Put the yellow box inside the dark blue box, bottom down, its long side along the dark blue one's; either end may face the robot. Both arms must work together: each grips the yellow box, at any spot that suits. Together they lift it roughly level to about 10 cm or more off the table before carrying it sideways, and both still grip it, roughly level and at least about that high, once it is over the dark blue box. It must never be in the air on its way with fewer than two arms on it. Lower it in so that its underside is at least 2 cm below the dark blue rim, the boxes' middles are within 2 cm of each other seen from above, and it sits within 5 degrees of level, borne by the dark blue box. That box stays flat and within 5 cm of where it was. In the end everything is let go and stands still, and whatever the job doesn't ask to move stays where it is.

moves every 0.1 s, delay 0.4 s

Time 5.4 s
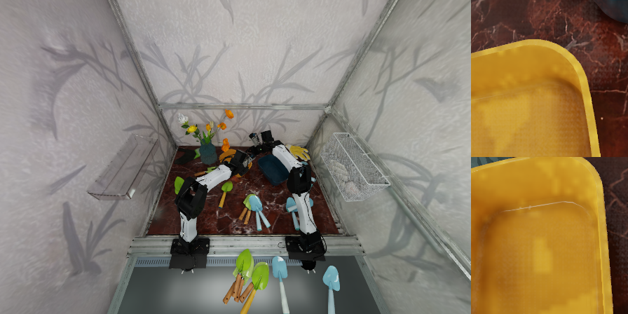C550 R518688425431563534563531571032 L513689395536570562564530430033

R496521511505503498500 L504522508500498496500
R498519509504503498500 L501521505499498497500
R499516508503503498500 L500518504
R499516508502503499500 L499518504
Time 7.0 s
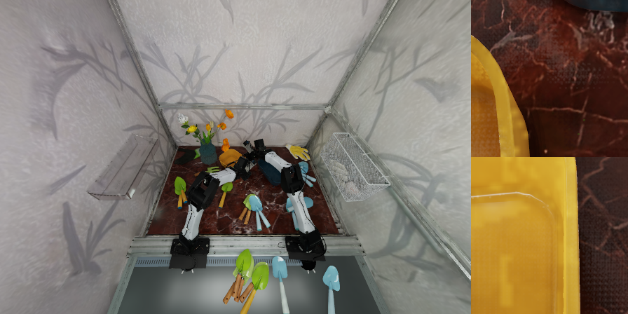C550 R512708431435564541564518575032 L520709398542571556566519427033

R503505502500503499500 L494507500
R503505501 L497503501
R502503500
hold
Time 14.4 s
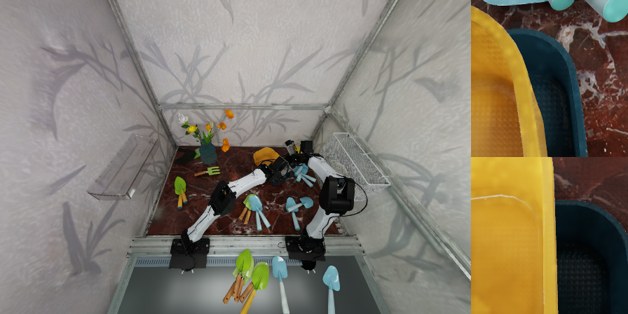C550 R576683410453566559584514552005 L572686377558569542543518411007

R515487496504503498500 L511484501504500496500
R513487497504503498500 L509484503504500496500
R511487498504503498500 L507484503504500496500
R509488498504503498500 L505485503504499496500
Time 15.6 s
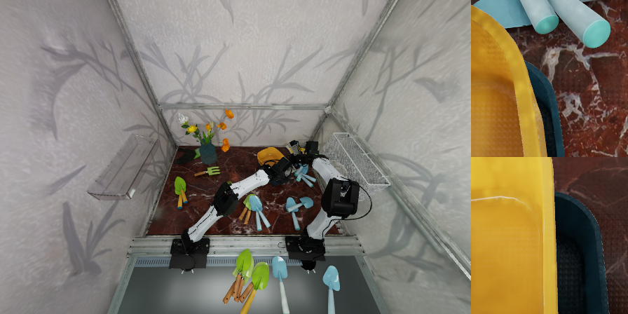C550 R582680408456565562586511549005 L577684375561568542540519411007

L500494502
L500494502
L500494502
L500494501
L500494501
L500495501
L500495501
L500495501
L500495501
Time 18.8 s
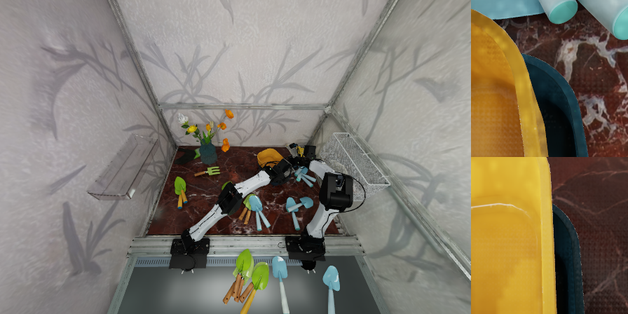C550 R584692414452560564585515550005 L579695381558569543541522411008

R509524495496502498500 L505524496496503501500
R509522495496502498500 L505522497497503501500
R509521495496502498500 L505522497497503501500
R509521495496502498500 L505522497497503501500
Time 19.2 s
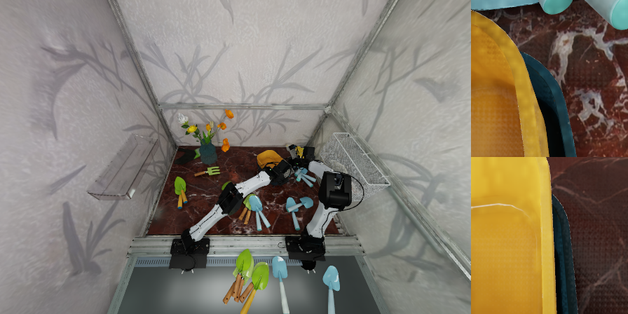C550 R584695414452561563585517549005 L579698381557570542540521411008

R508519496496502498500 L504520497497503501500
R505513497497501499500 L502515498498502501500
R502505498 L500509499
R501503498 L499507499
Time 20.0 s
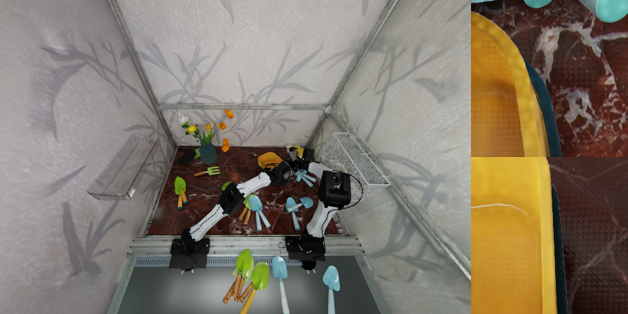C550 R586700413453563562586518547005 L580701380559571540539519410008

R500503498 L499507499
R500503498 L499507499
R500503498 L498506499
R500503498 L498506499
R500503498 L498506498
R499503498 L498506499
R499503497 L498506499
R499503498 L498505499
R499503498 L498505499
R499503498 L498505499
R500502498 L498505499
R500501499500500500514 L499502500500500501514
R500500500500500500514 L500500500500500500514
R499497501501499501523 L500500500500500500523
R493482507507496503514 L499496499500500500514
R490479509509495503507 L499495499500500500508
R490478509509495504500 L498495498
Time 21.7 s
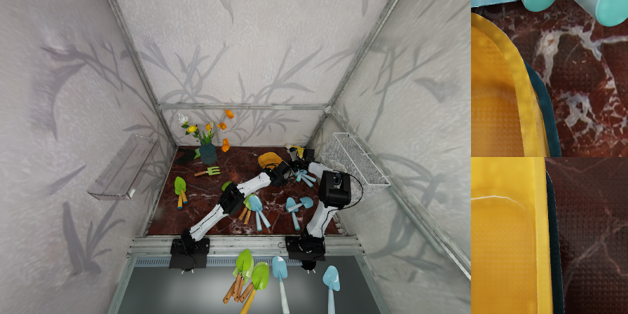C550 R588703412456566561588517545013 L581702381559570540539519410016

R489478509509495504500 L498495498
R489478509509495504500 L498496498
R490471509509495504517 L495489495499500501516
R492464507508495503517 L492482493500500501516
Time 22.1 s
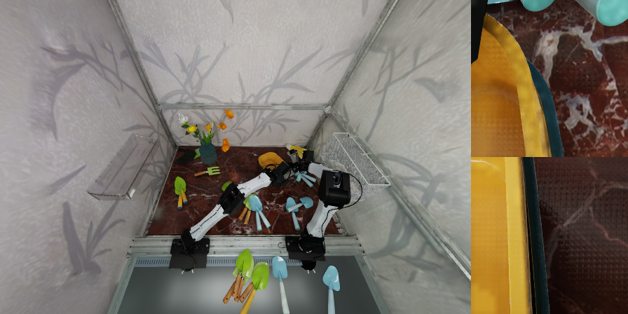C550 R590706411459569559589517541031 L581703381559570540539519410034

R495455502507496502525 L487471487500500501525
R497444497507497502516 L482459481500500500517
R498433480506497501525 L475438472501500498526
R498428466506497501517 L472423464502500496517
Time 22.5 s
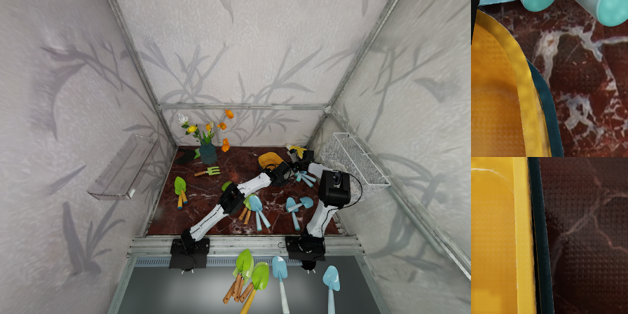C550 R589705411457568560589518543043 L581703381559570540539519410045

R496443471505497501521 L479434472503500495518
R494460467503497502513 L483446473502500495510
R492480465499497502507 L484466474501500498506
R493487462497497502500 L481481474
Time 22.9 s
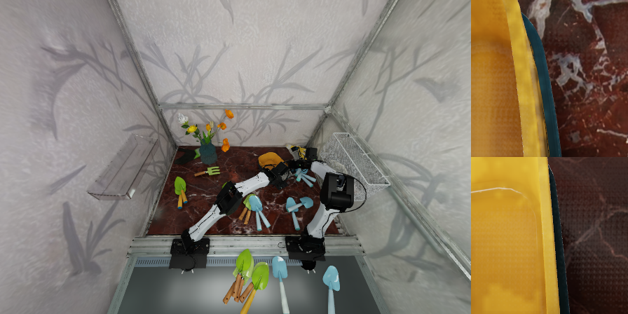C550 R589694409457566561588517544074 L574699376556574538538518409077

R493481466500497502500 L483479476
R494479476502497502500 L488474481
R494482479502497502500 L489471484501500497500
R494487482502497502500 L489474485501500497500
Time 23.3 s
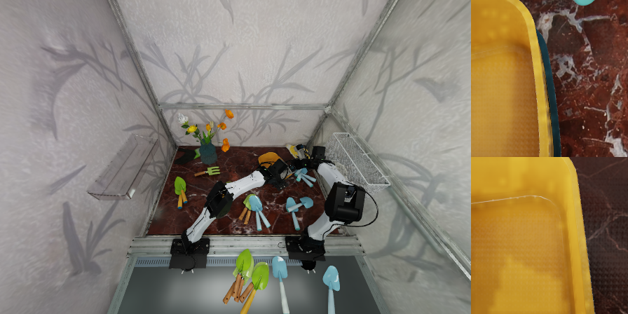C550 R590683400457565563588516544091 L568685370558571540539519410090

R494489482501497502500 L488478485
R494487483502497501500 L490480486
R494486486503497501500 L492480487501500497500
R494487486503498501500 L493480487501500497500
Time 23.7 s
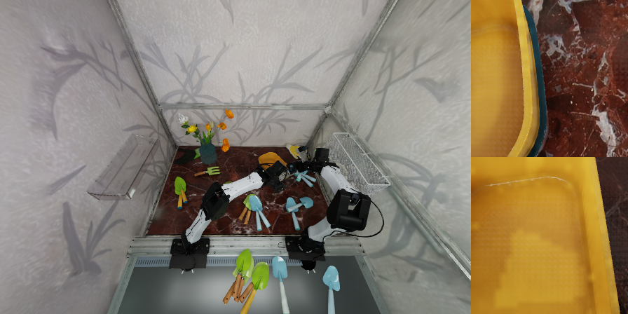C550 R590679393456565562588517544091 L565683366557572540538519410090

R495487486503498501500 L493479486501500496500
R495488487502498502500 L493478487501500496500
R495488490502498502500 L495478489502500496500
R495489493502497502500 L498479491502500496500
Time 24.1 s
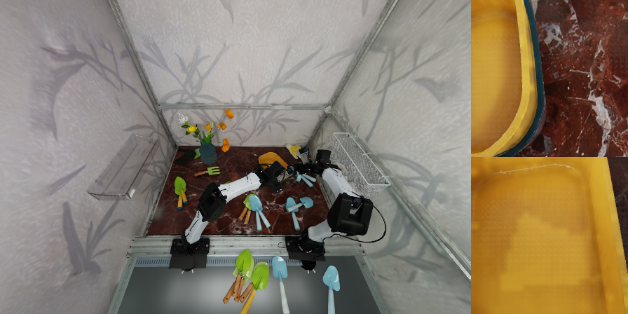C550 R589679389456565562588517545091 L562683364556573539538519410090

R494490494502497501500 L499481492502500496500
R495490495503497501500 L499483492501500497500
R495490496503498501500 L498483492
R495489496503498501500 L499482492501500497500
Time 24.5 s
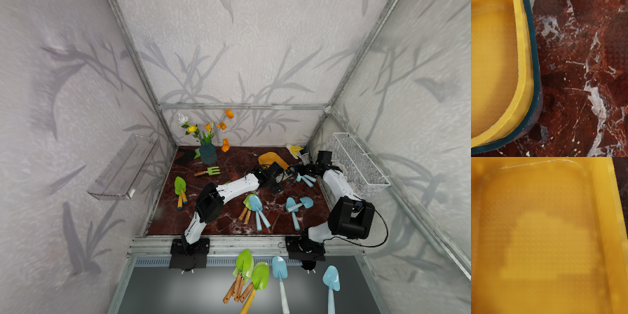C550 R589678387456565562588517544091 L560682362557573539538519410090

R496491497503498501500 L498484493
R497494498 L498490495
R498498499 L498498498
L499505500
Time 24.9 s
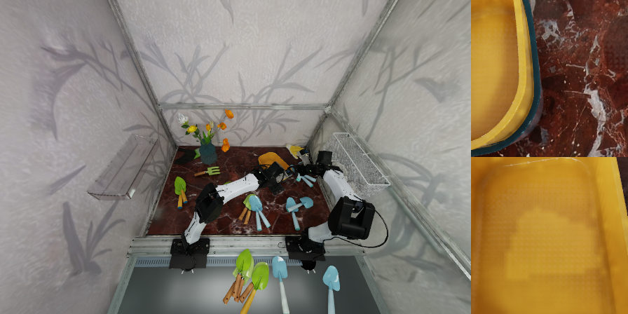C550 R589677386456565562588517545091 L560680361558571540539519410090

L499506501
L500506501
L500506500
L500505500
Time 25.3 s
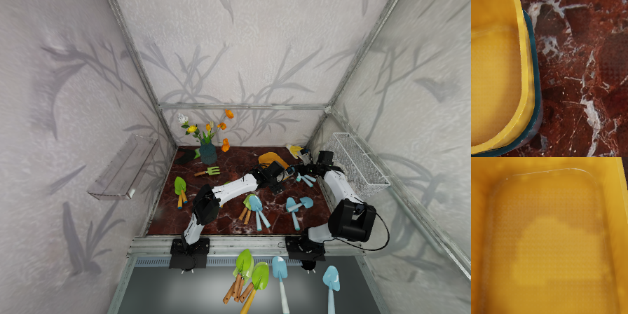C550 R588675386454563562587517547091 L560675360560569541539519410090

L500505500
L500505500
L500505501
L500504501
L500504501
L501504501
L501504501
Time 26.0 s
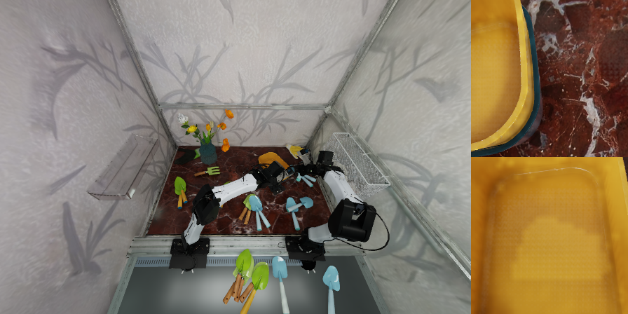C550 R588675386454563562587517547091 L560676360559570540539519410090

L501503501
L500502501
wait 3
L501498500
hold
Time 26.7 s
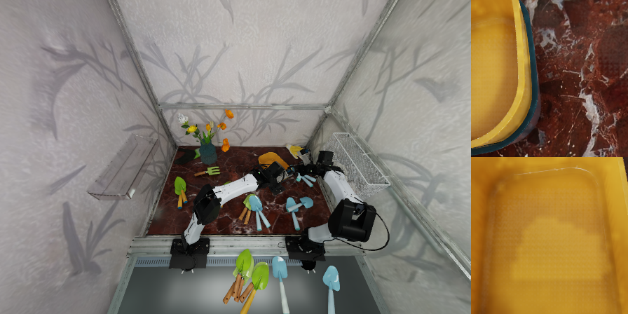C550 R588675386454563562587517547091 L560677360558571540539519410090

hold
hold
hold
hold
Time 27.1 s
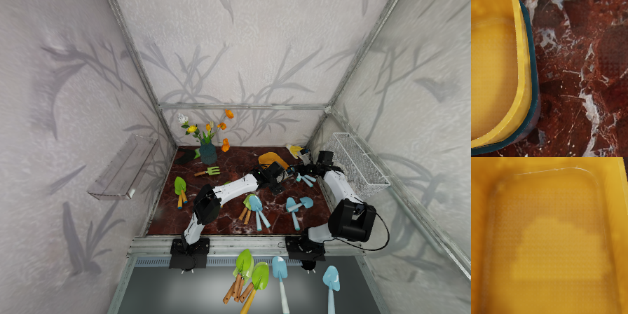C550 R588675386454563562587517547091 L560677360558571540539519410090

hold
hold
hold
hold
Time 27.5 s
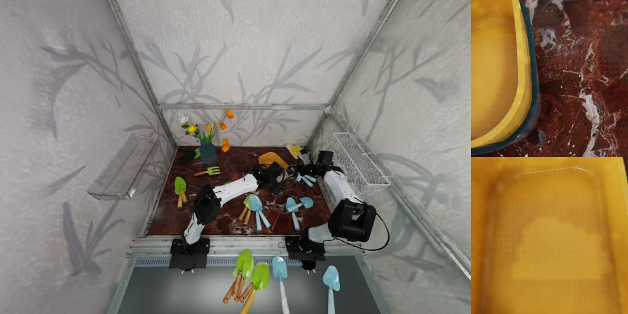C550 R588675386454563562587517547091 L560677360558571540539519410090

done
